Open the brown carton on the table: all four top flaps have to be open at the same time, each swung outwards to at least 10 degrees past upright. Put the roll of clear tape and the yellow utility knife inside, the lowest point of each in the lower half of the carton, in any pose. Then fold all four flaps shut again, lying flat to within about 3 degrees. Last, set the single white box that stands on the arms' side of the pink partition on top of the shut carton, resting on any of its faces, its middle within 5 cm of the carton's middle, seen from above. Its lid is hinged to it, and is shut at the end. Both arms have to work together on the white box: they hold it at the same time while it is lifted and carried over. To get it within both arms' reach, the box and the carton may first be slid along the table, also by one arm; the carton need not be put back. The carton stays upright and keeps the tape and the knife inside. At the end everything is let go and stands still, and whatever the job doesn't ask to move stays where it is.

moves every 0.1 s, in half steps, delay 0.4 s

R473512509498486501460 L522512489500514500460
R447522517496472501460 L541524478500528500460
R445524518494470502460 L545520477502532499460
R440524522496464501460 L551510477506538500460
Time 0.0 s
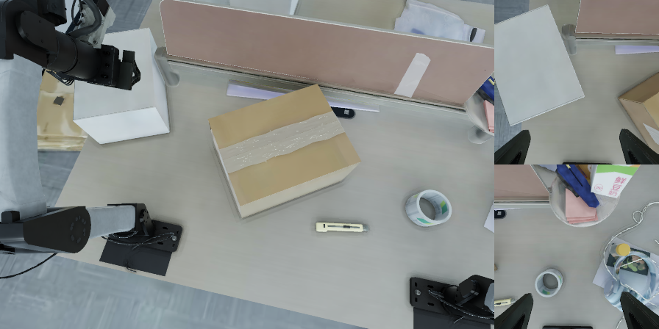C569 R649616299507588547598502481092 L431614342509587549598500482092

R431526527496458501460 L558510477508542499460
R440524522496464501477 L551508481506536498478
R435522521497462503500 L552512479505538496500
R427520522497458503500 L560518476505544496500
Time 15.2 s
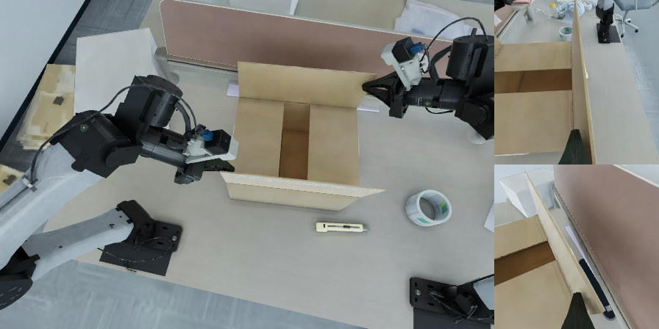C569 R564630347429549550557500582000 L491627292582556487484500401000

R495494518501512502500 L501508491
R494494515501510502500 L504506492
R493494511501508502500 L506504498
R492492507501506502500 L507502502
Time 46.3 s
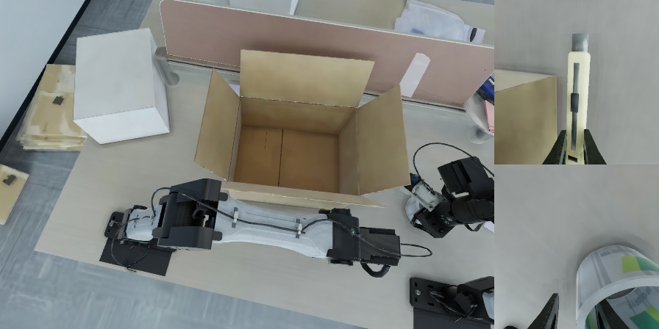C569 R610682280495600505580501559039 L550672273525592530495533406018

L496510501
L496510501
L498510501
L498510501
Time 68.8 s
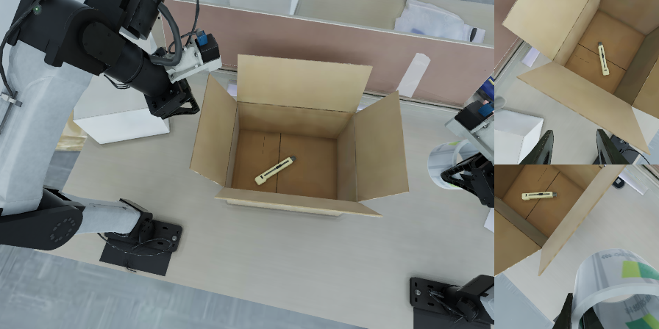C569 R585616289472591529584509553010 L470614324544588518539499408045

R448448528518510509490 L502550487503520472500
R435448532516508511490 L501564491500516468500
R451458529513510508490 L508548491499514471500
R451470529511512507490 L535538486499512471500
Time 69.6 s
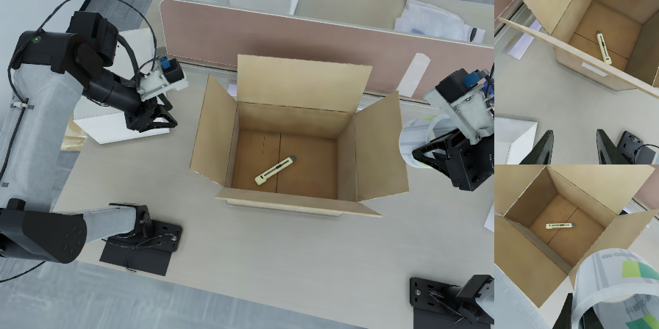C569 R567604294463585538582512555010 L458631326556582511533490406045

R445506526499512504490 L527494479492500484500
R435514528499510504490 L520488485498502486500
R449512525499510504490 L518488486500504487500
R455520523498510501490 L518490486501504489500
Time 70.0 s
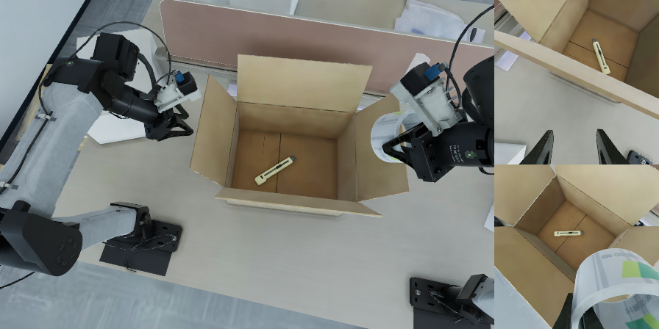C569 R554606297461585536582515555010 L465640325563577510531486406045

R452524522496512501490 L518490486501504489500
R444534523494510502490 L515490489499504492500
R456528521496510501490 L508494493500502494500
R464536518494510500490 L505498496
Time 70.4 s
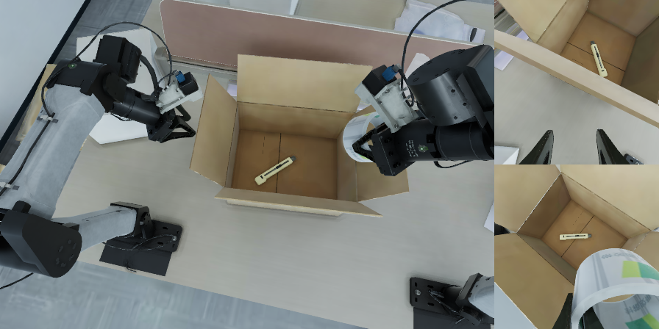C569 R545612300462587532583517553010 L466640325565576509532484407045

R467540515493512498490
R465552514491512497490
R470550512492510494490
R475558513489512493490
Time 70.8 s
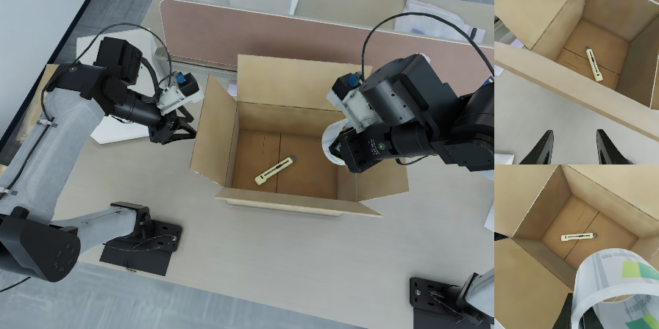C569 R538621303465589528585518549010 L468639323568573508530483406045

R482566514489514491490
R480578515489514491490
R485570511489512491490
R497574511487516487490
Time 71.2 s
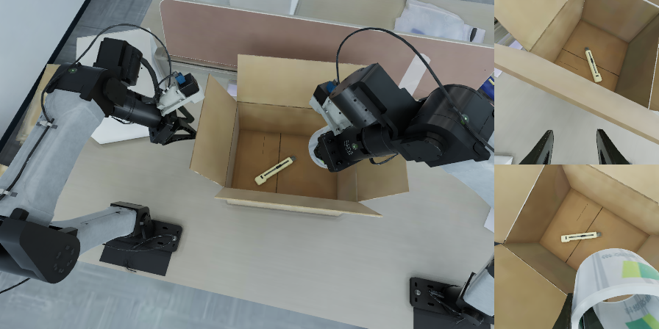C569 R533629304468591524587519545010 L468638323568573508530483406045

R506574517489520487490
R511584522489522487490
R513572519492520488490
R524572515491522484490
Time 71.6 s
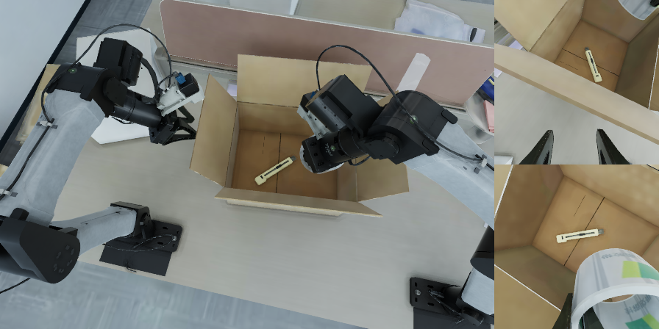C569 R531640306473594519590518540010 L468638323568573508530483406045

R535572516492524484490
R544580517494526481490
R541568516496524482490
R528564516502518487490
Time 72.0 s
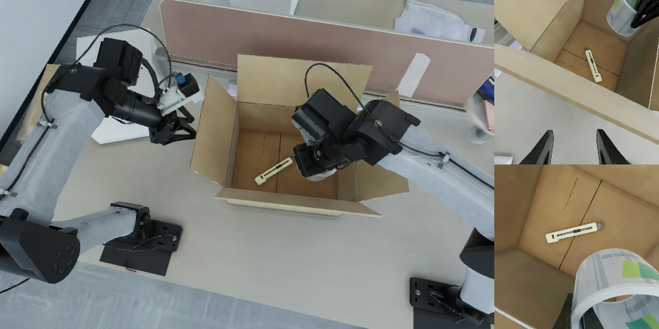C569 R531652306479597514593516533010 L468638323568573508530483406045

R514560517505512490490
R514556510505508490490
R512548511505506490490
R511534509506506492490
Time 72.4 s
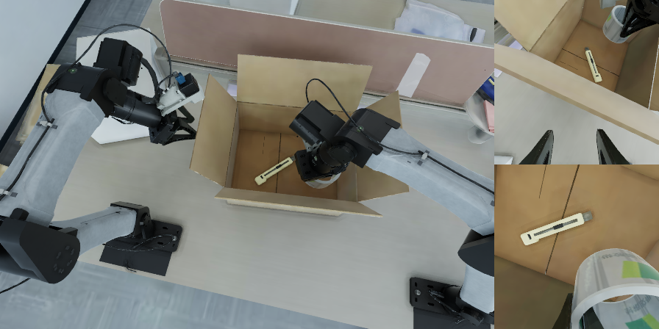C569 R534664306486599510596512524010 L468638323568573508530483406045

R511528509506504492490
R509528510506504492490
R509526510506504492490
R509524510506504492490
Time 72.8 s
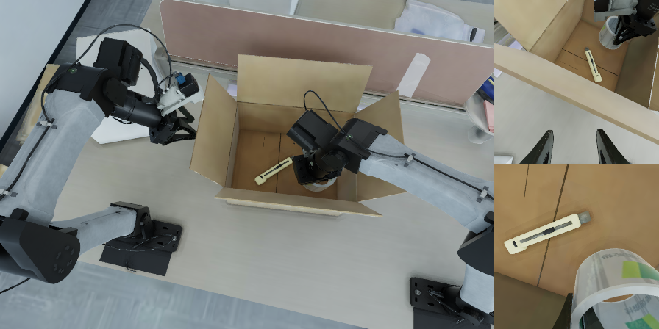C569 R535672306487599510597511522010 L468638323568573508530483406045

R509526510506504492490
R509528508506504492490
R509528508506504492490
R508524506505504490490
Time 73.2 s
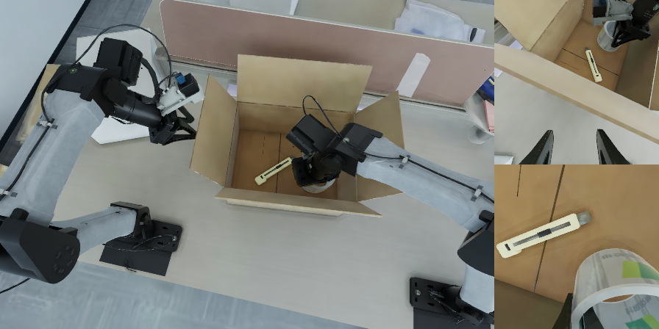C569 R535675306486599510597511522010 L468638323568573508530483406045

R509516508505504490490
R507512508506504492490
R507508508506504492490
R507508508506504492490
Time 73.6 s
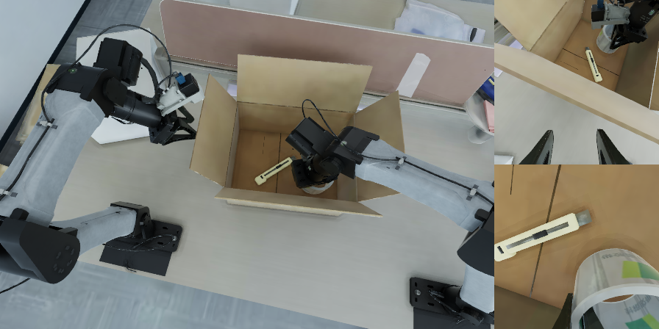C569 R535678306486599510597511522010 L468638323568573508530483406045

R507508508506504492490
R506506506504502494490
R504502505
R501498504
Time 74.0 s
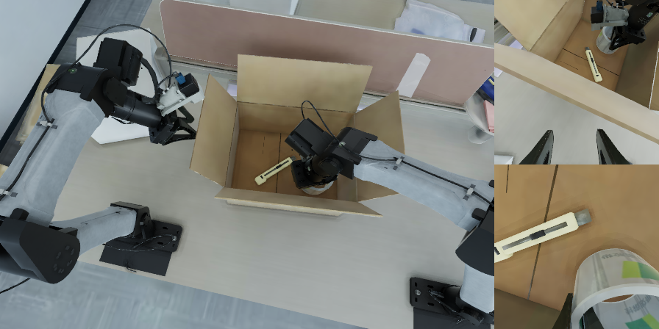C569 R535679306487599510597510522010 L468638323568573508530483406045

hold
hold
hold
hold
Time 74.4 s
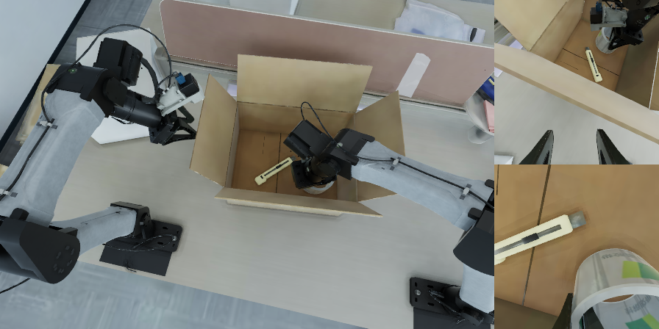C569 R536680307490599512598507521010 L468638323568573508530483406045

R498498501500500500530 L500500500500500500460
R498498501500500500530 L500500500500500500460
R498498501500500500521 L500500500500500500478
hold
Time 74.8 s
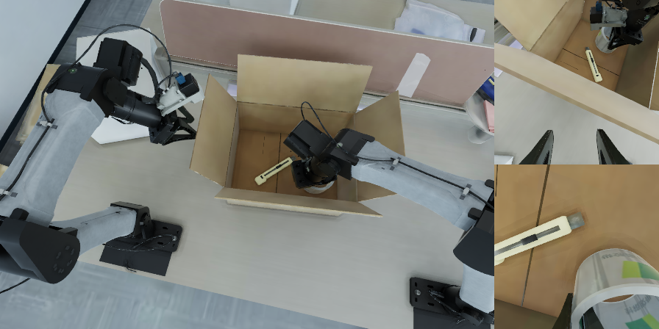C569 R536680307490599512598507521010 L468638323568573508530483406045

hold
hold
hold
R495488504501500504500
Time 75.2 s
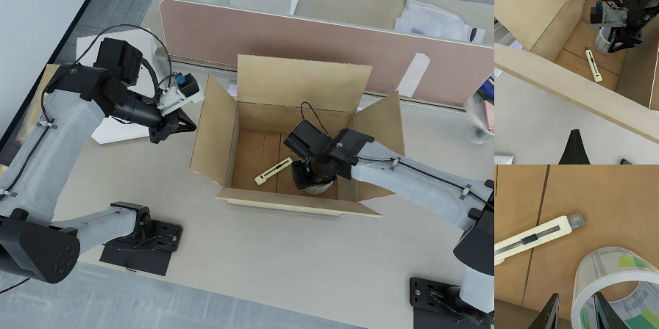C569 R536680307491599512598507521039 L468638323568573508530483406000

R494480506
R494456506504500505500
R492436507504500507500
R494420502504500507500
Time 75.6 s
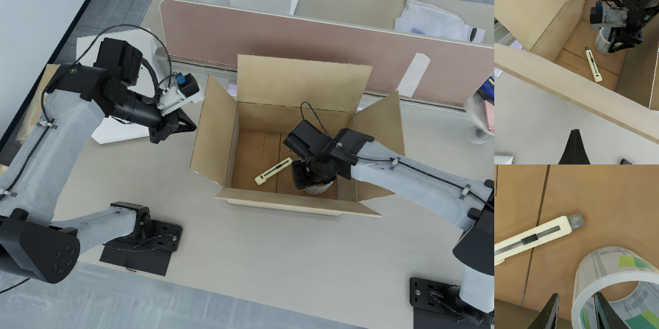C569 R536680307491599512598507521039 L468638323568573508530483406000

R496404501508500510500
R498394501508500512500
R497412499508500512500
R503400503511494513500
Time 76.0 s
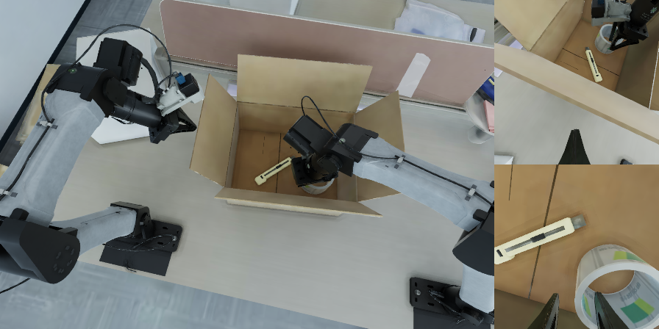C569 R536674307491599512598507521039 L468638323568573508530483406000

R516390503512490511500
R523376505514486512500
R515386508515486514500
R524388509516486516500
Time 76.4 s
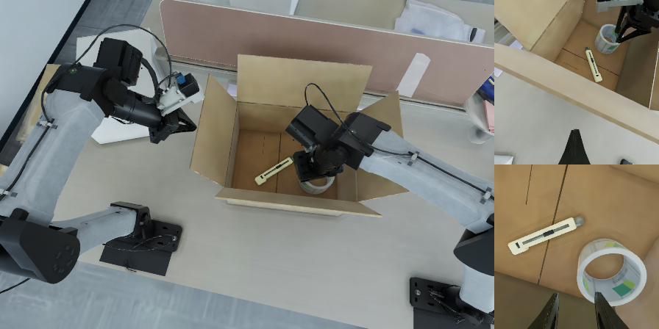C569 R536666307490599512598507521039 L468638323568573508530483406000

R534390508515486514500
R544384507515484514500
R533396506513486515500
R537396503514486517500
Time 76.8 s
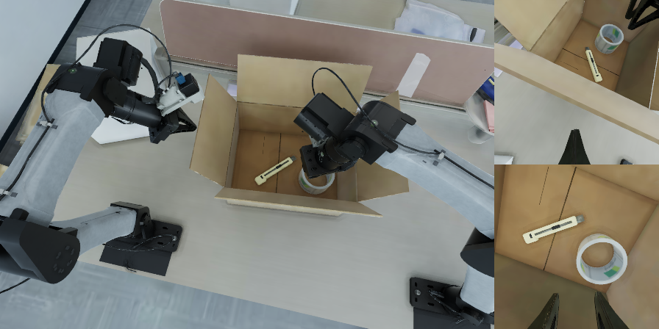C569 R537652307488598515596508527039 L468638323568573508530483406000

R541398497514486518500
R549392495514484518500
R540400493513486519500
R546406491513486519500
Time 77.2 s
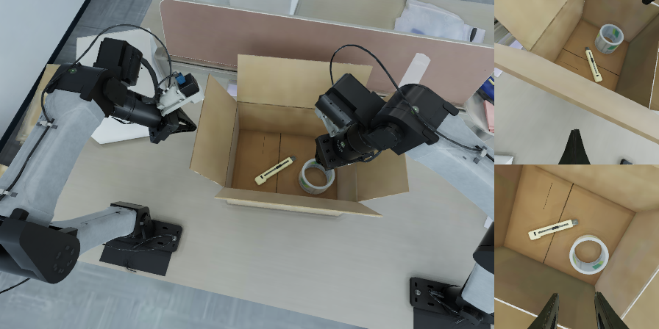C569 R543641308485597518595509531039 L468638323568573508530483406000

R554414486512484517500
R566412484512484517500
R572412483513482519500
R574418482513482519500
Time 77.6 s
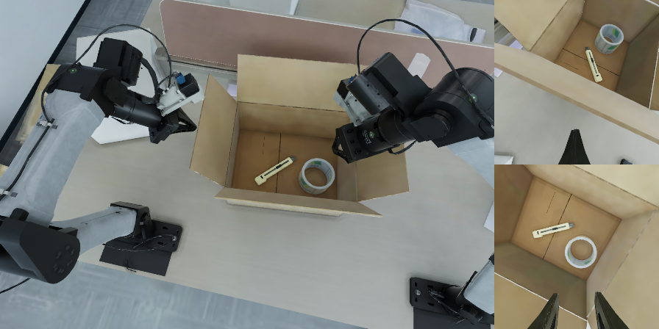C569 R549630309479595522593512536039 L468638323568573508530483406000

R576428481513480519500
R554452480509482514500
R558470477506478513500
R566482476504476513500
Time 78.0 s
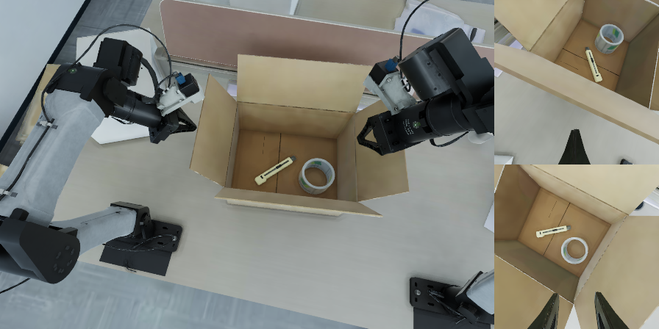C569 R560618310471592528590516540039 L468638323568573508530483406000

R582484479507474515500
R556478479509476514500
R547494476509474516500
R549516477508472516500
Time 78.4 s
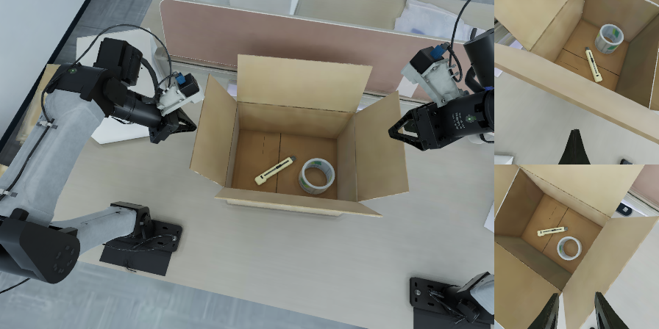C569 R569613309466590529588519544039 L468638323568573508530483406000

R565532479504472518500
R544518479506476517500
R517530482511476520500 L499498503
R501546485514476523500 L499496504
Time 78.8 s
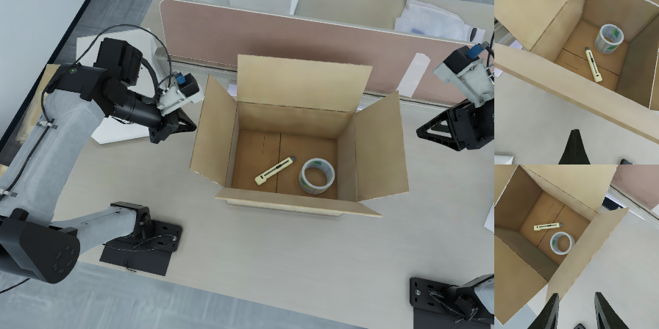C569 R583614309460587528584523550039 L468638323568573508530483406000

R505564482510480524500 L500492506
R502544480506484519500 L500492506
R475536481508488518500 L503486510501500497500
R450532489514490518500 L508482512
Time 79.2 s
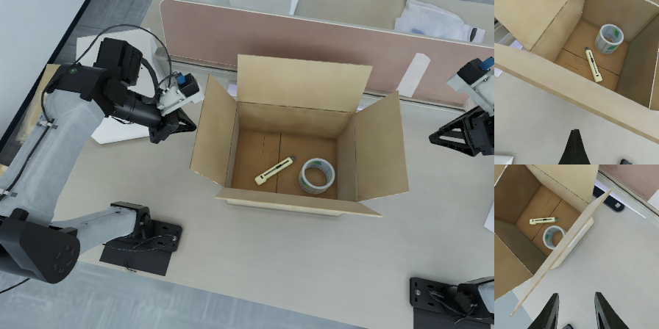C569 R589621310454585526579526555039 L468638323568573508530483406000

R438542485512494517500 L513476513503502495500
R446536478503498516500 L513476513503502495500
R453500480496500512500 L529466512499502496500
R456462487494502508500 L547456510
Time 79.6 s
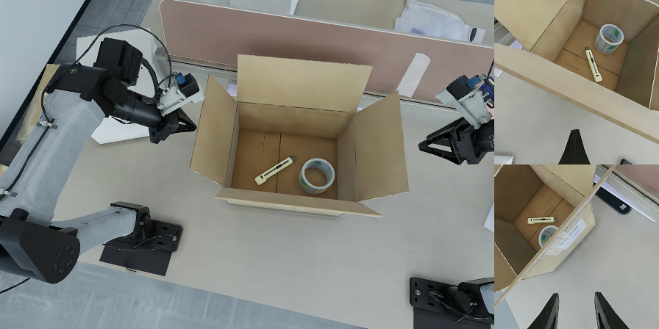C569 R588632312447579530574527561039 L468638323568573509530483406000

R439444499501496508500 L567452505496502495500
R427444514508494510500 L573458503498502492500
R435464509505494509500 L563470505496500493500
R433478507505492509500 L564490502492500496500
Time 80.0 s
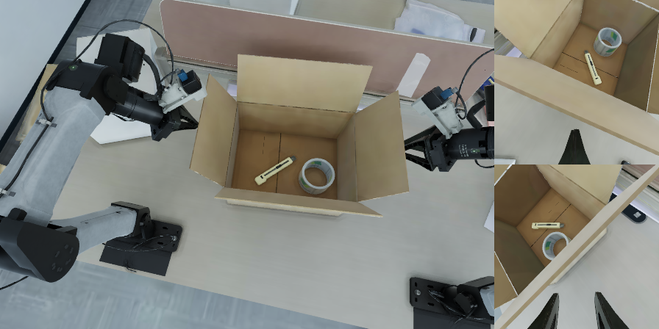C569 R580635310443577528572530562039 L472635323569572507527484405000

R427482507507492508500 L571506500492500496500
R432484505507492508500 L563512498493500498500
R435506502504492507500 L555526495489498499500
R437524502502492506500 L555542495490500501500
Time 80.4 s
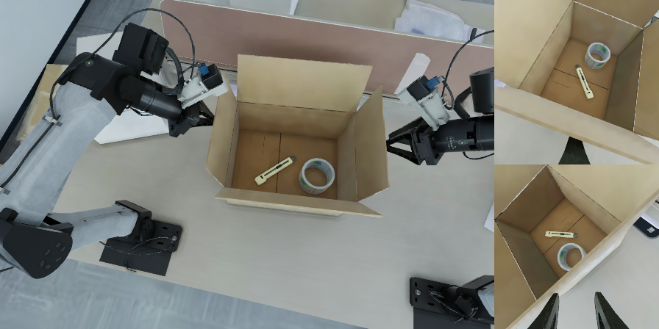C569 R569629311440575528569530566039 L482630322572570505522484404000

R442534498499492504500 L551546496490500501500
R446554495499490503500 L547558497490500501500
R450568495499490503500 L546564498491502499500
R461568492496490501500 L537562496490502501500
